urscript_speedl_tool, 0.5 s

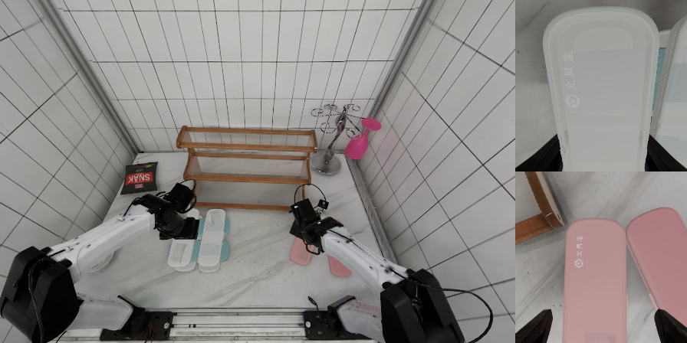R 200 729 328, 23 87 43, 89 -1 -46, 92. L -257 711 313, 0 99 15, 100 0 0, 72. Camera 791, 0 76 65, 100 0 0

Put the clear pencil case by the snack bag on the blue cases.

speedl(in_tool([-0.034, -0.008, 0.062, 0.00, 0.00, 0.00]), a=5) # right
rq_move(0) # right
speedl(in_tool([-0.007, 0.000, 0.039, 0.00, 0.00, 0.00]), a=5) # left
rq_move(166) # left
